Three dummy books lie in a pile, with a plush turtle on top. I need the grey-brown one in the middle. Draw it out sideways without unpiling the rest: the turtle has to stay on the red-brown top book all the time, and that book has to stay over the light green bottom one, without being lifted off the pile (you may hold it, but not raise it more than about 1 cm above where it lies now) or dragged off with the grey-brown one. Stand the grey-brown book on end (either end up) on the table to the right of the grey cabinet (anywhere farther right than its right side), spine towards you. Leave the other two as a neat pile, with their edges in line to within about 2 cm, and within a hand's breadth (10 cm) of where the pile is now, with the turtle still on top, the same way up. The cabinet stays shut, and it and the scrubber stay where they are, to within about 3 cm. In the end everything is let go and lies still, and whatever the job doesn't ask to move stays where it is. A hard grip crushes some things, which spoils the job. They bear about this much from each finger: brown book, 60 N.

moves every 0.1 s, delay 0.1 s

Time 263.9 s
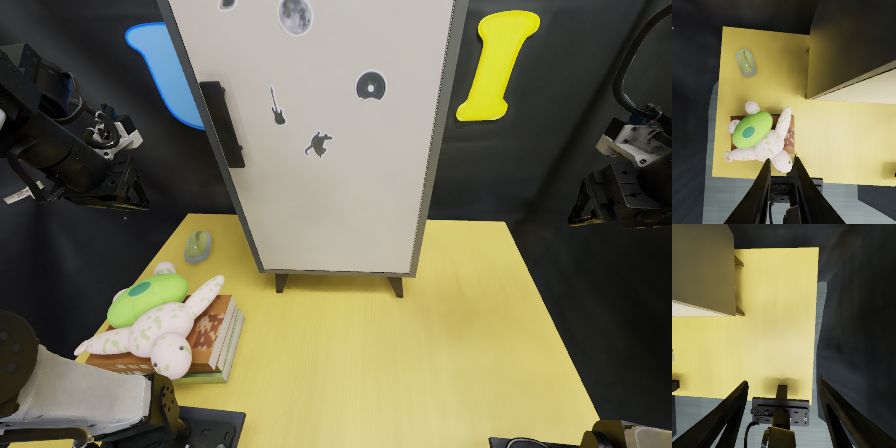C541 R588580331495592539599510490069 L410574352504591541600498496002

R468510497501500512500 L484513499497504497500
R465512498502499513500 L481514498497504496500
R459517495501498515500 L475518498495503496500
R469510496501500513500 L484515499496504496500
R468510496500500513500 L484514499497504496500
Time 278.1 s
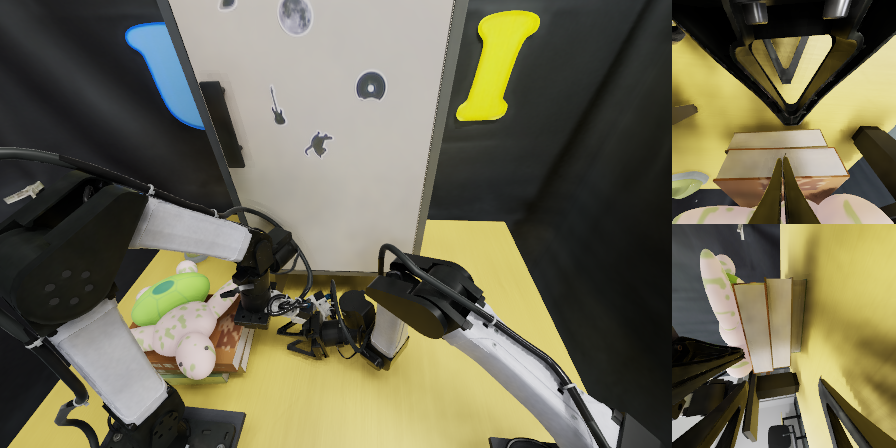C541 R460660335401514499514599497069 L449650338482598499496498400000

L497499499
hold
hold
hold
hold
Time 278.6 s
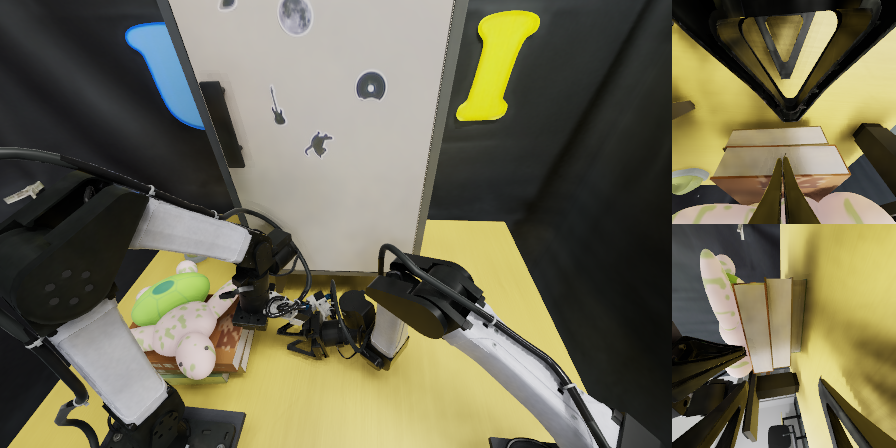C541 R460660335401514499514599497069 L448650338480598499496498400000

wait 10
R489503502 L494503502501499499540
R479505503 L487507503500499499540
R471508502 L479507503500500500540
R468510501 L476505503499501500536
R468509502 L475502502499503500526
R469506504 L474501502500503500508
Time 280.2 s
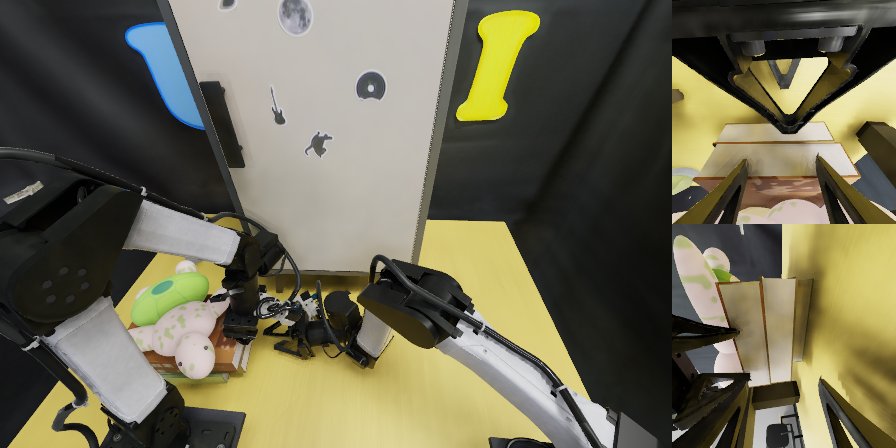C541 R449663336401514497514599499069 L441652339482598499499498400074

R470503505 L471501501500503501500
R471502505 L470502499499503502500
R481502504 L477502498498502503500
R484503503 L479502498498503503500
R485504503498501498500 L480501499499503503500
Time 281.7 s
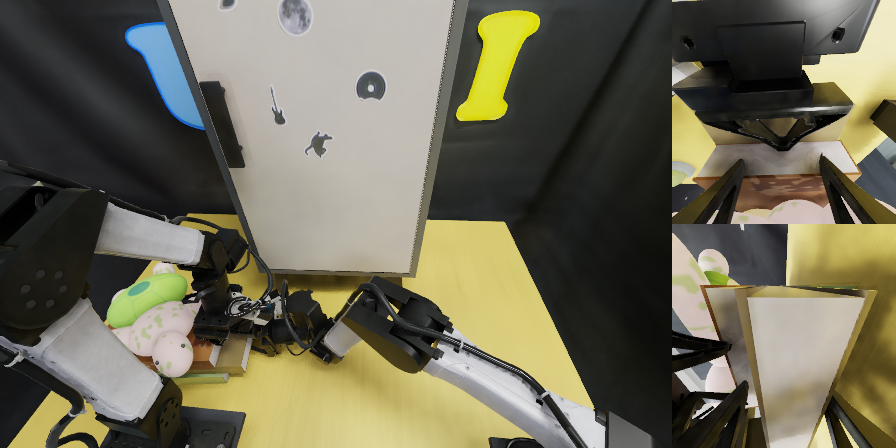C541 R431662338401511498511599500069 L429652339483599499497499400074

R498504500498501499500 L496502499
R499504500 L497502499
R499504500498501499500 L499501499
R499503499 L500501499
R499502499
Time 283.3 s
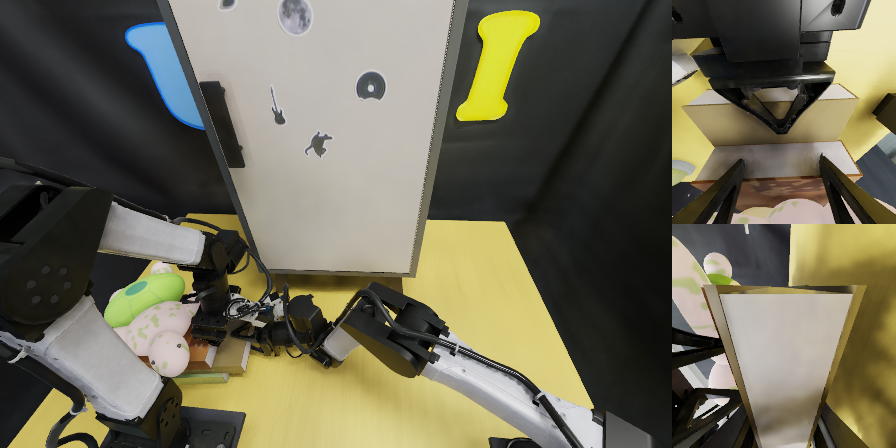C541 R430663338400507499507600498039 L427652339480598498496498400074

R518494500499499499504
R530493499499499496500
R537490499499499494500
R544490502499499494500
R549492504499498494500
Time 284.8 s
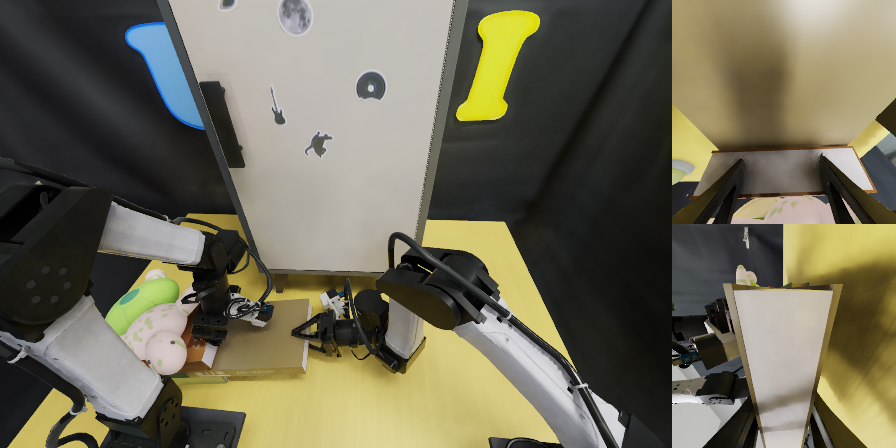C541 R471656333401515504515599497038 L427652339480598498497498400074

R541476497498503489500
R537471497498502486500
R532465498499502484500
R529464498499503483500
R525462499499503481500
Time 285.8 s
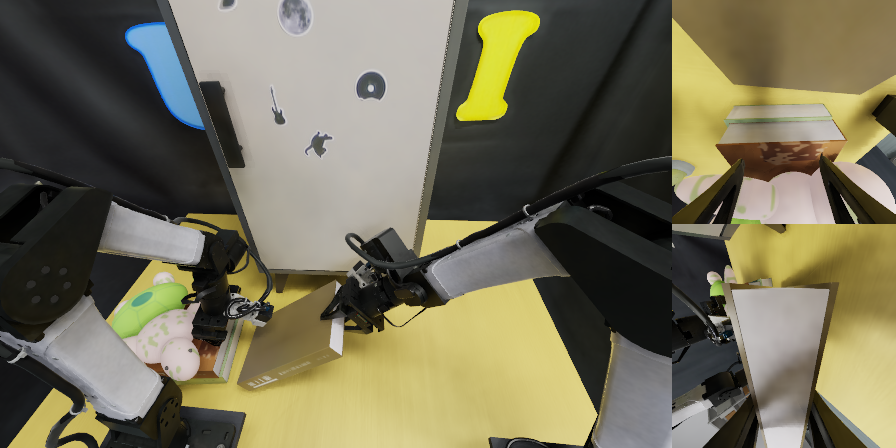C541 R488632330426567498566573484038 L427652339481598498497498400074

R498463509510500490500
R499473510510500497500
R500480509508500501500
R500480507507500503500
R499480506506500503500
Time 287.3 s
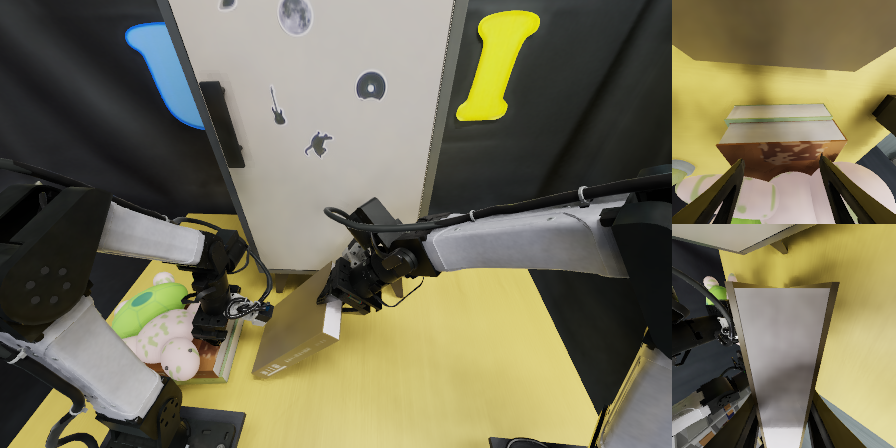C541 R488624332433574504573567490037 L427652339481598499497498400074

hold
hold
hold
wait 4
R515497498500500494500 L505490500
R530492496499500488500 L509480500
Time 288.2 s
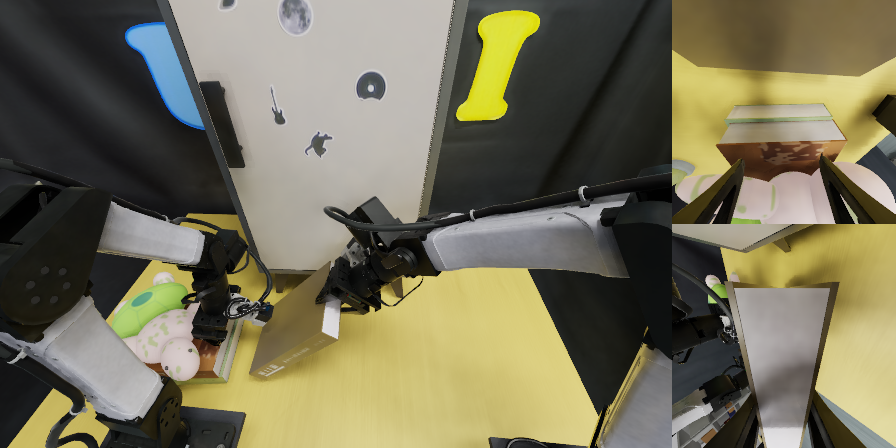C541 R488623331433574503574567489037 L427652339481598498497497400074

R527492498501500489500 L508481504
R530486505505501489500 L510479510504499499500
R535485505505500486500 L510478505
R541487502504501484500 L510477505
R542487505505500483500 L509473506504499499500
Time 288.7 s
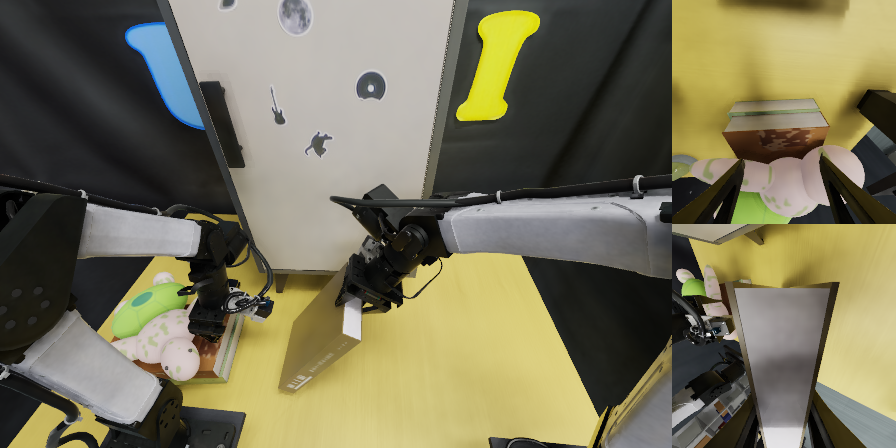C541 R500619328447585498584552487037 L430643338480598497495496400074

R545487504505500482500 L508470503503499500500
R544489504505500482500 L508470503503499500500
R546490504505499481500 L506468503503498499500
R549492504504499480500 L504466500503498499500
R547494504504499480500 L503467500503498499500
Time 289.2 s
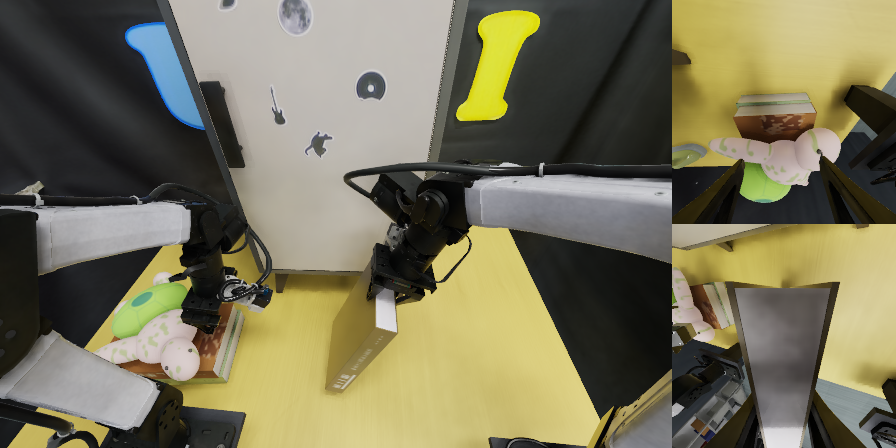C541 R516613326466594497593533487037 L431631336480598497496496400074

R549495505504499483500 L504471502504499499500
R551495505504499485500 L504475501
R555496504503499485500 L503476500
R543498502503498488500 L503481502
R543501502502498487500 L503489504
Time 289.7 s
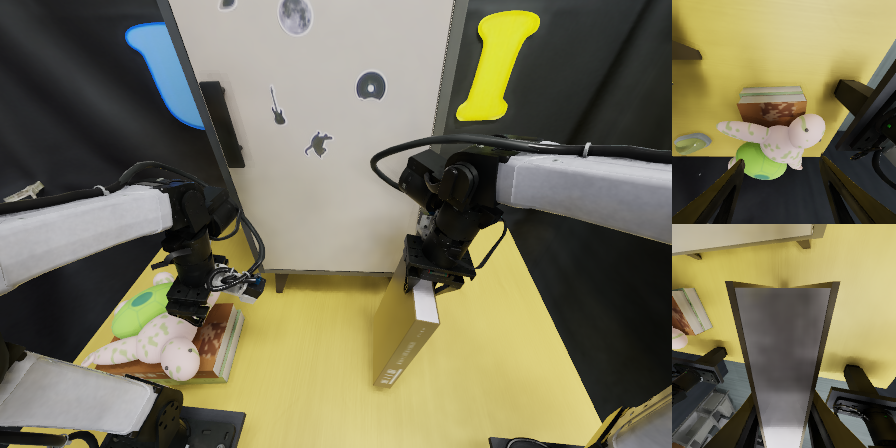C541 R532609328479598500597521486037 L431621334480598499496498400074

R547503502500498486500 L503495504
R555504502499498485500 L503497503
R546504502500498487500 L503497503
R542503509500497487500 L503497503
R542504514499497487500 L503497503
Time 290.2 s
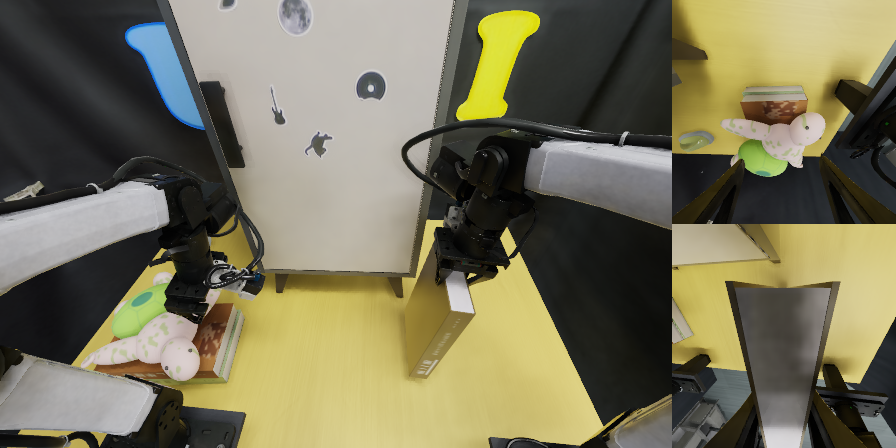C541 R545608331487599502598513487037 L431620335481598500496499400074

R546505522498498486500 L502498502
R538510517497498487500
R531513521495497488500
R526513526495497491500
R527513535495497492500
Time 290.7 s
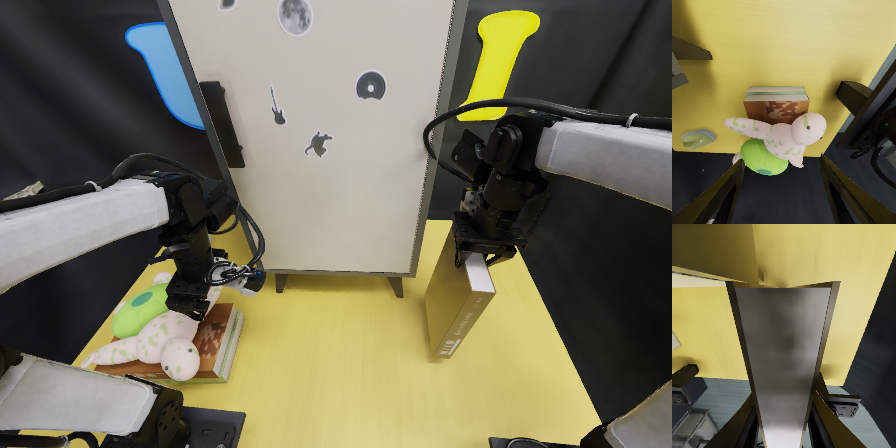C541 R555607342493600503599508487037 L431619335481598501497500400074

R524513524495498492500
R521514524495498492500
R518513528495498493500
R518515535495498493500
R517516525494498493500
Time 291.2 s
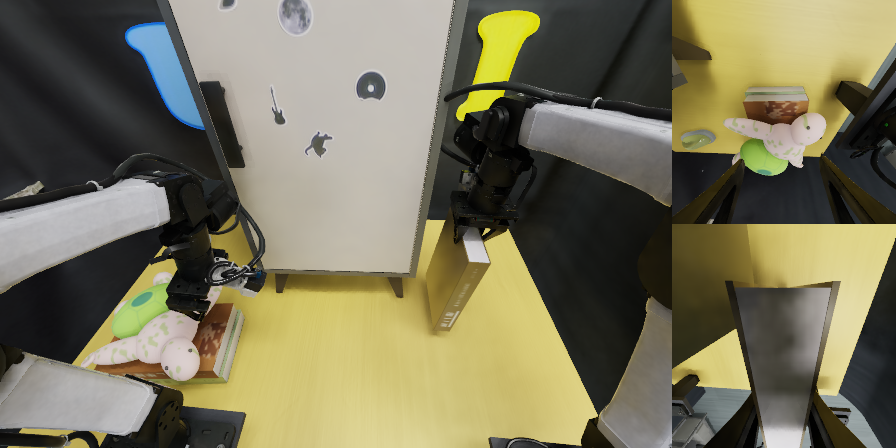C541 R559607358493600505599507487037 L432619335481598500497499400074

R517516524493499493500
R517515524493499493500
R517517527495499494500
R517518521495499494500
R516521511493499494500
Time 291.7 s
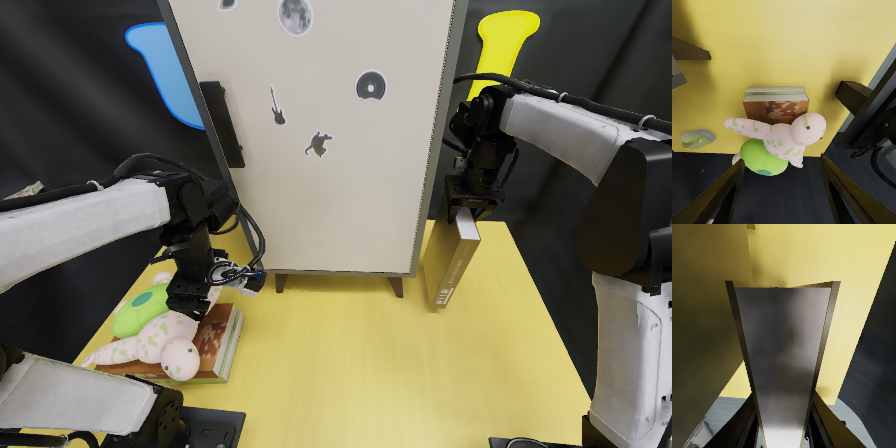C541 R561609371494600505599507488037 L432619335481598500497499400074

R514523507493499494500
R513525504493499494500
R513523500493500494500
R513523496493500494500
R513522495494500494500
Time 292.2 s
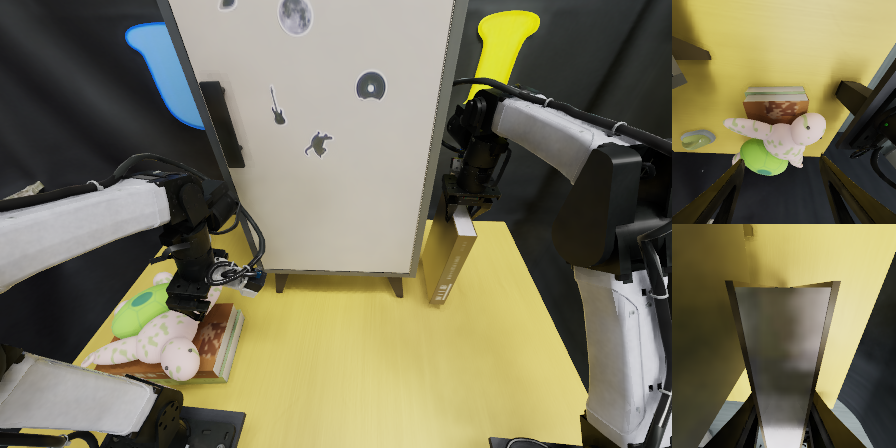C541 R561612374494600504599506489037 L432619335481598500497499400074

R513524494494500494500
R513528493493500494500
R513529489491500493500
R513526489492500494500
R513524489492500494500
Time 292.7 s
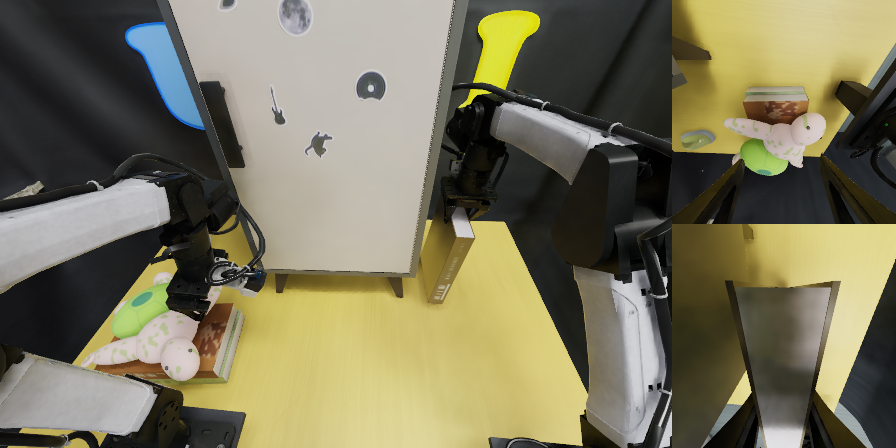C541 R561614376494600506599507489037 L432619335481598500497499400074

R513522489492500494500
R513519489492500494500
R513519489492500494500
R513519490493500494500
R512518490493500494500
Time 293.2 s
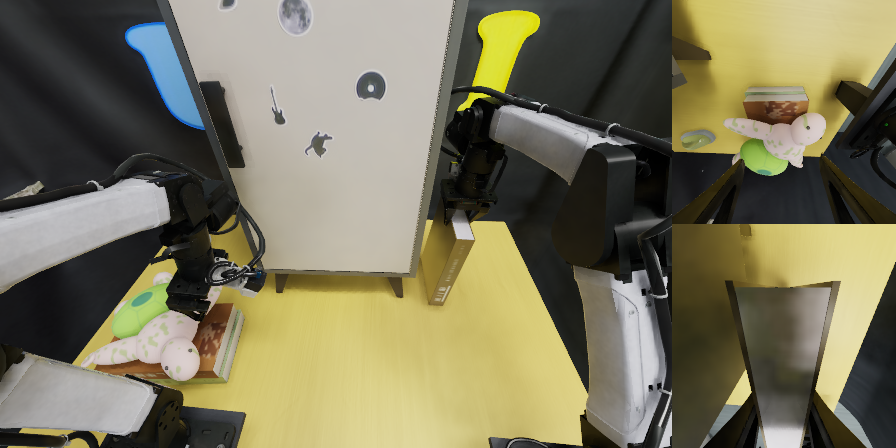C541 R562616375495600503599505489037 L432619335481598500497499400074

R509514493495500495500
R505508496497500497500
R504508496497500497500
R504508497497500497500
R504508497497500497500
R504508498497500497500
R504507498498500498539
R504506498498500498539
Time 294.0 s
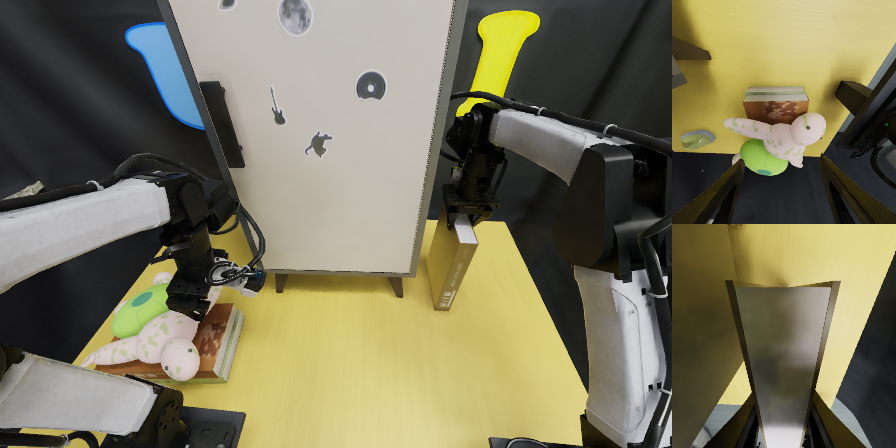C541 R564619374499600501599501489055 L432619335481598500497499400074

R499491491501500500520
R495472487505500502500
R492453480510500502500
R489434478515500503500
R489430479517500504500
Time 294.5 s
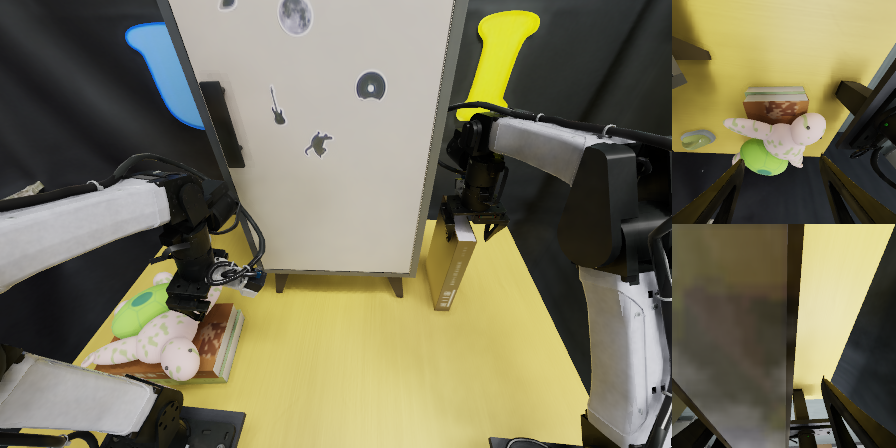C541 R567617367504600498599496489075 L432619335481598500497499400074

R487435479516500504500
R488456486511501504500
R489472492507501504500
R489482497505501504500
R489484497505501505500
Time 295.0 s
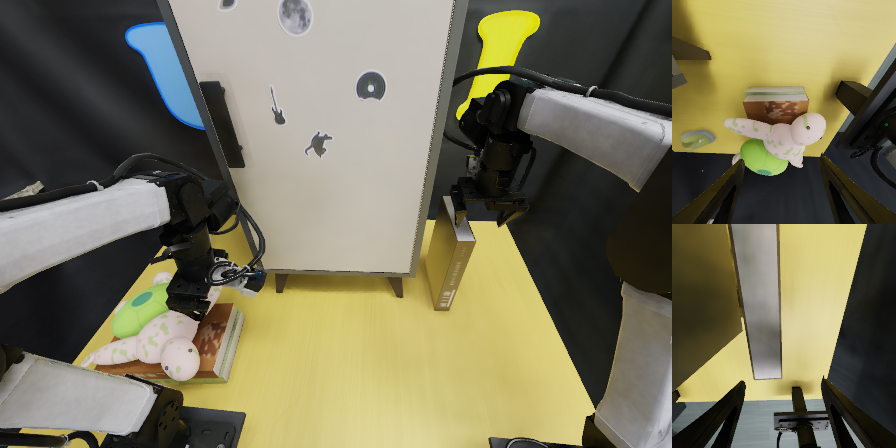C541 R566604362505600508599496489075 L432619335481598500497499400074

R489484498505501505500
R489483498505500505500
R490482498505500505500
R492485499504500504500
R494491501503500504500
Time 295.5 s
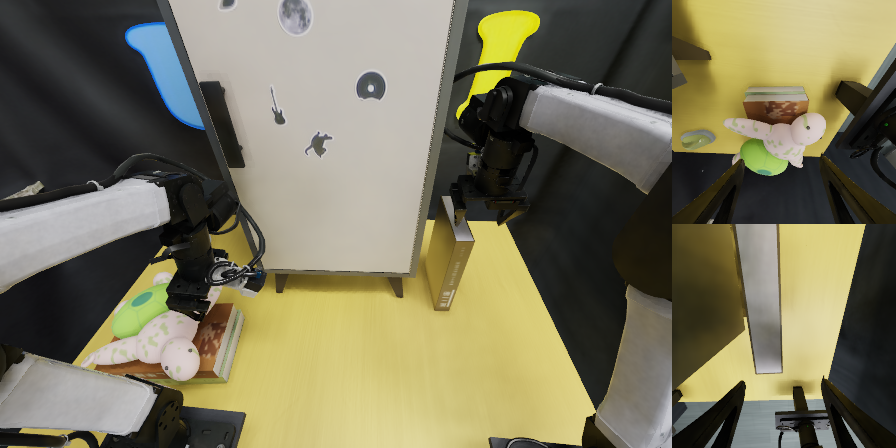C541 R565601361503599511599498488075 L432619335481598500497499400074

R496496502
R497498501
R499498501
R500498501
R501498501
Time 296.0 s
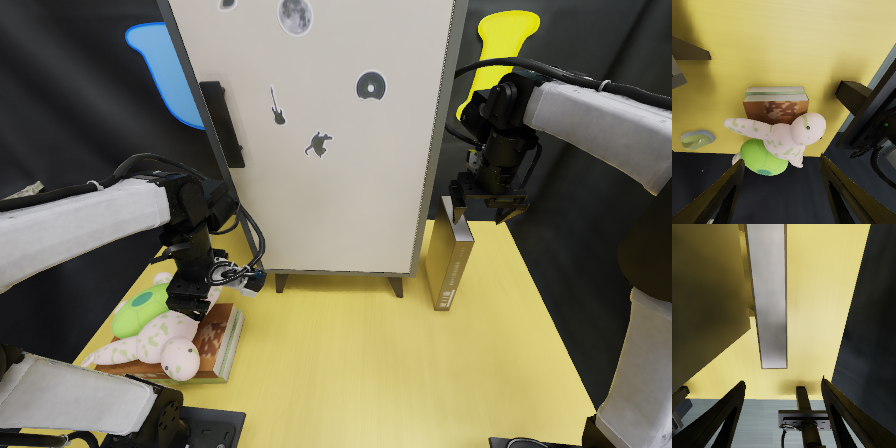C541 R564601361501599511599500488075 L432619335481598500497499400074

R501498501
R501498501
R501498501
R501499501
hold
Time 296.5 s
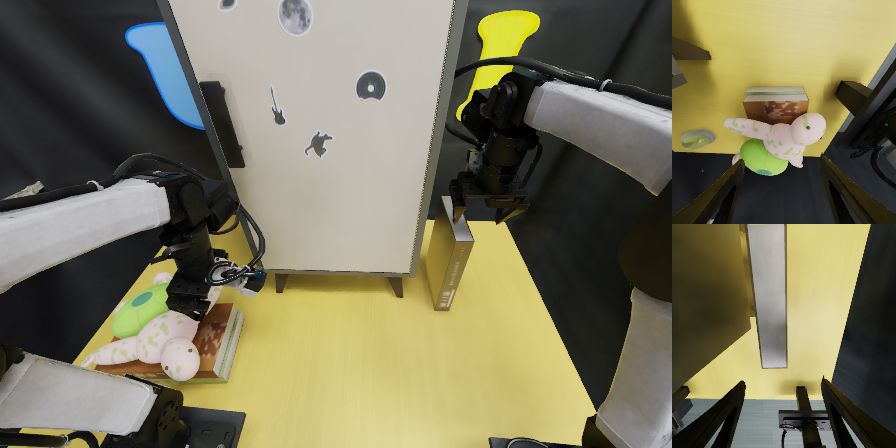C541 R564601361501599511599501488075 L432619335481598500497499400074

hold
hold
hold
hold
hold
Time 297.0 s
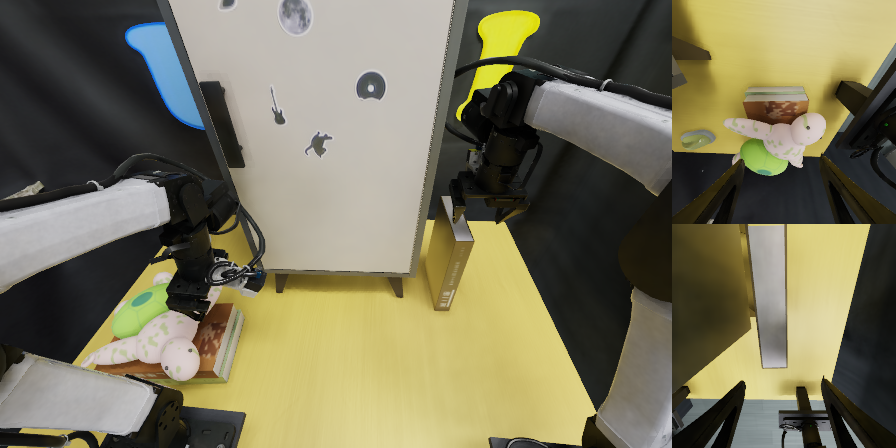C541 R564601361501599511599501488075 L432619335481598500497499400074

hold
hold
hold
hold
hold
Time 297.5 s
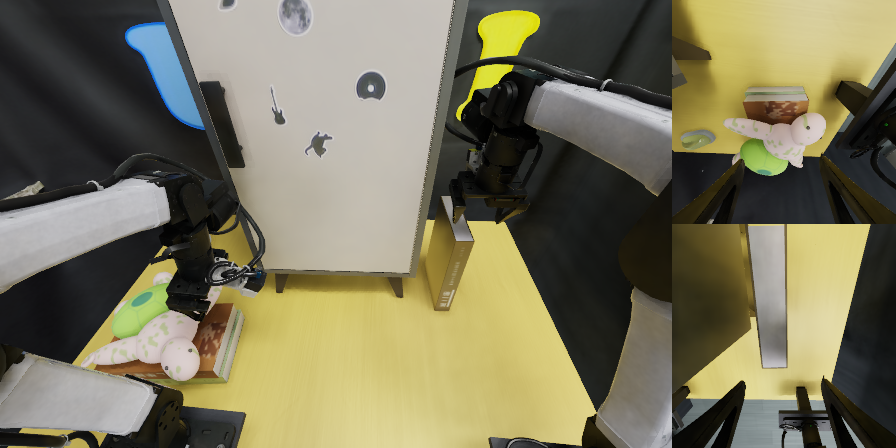C541 R564601361501599511599501488075 L432619335481598500497499400074

done
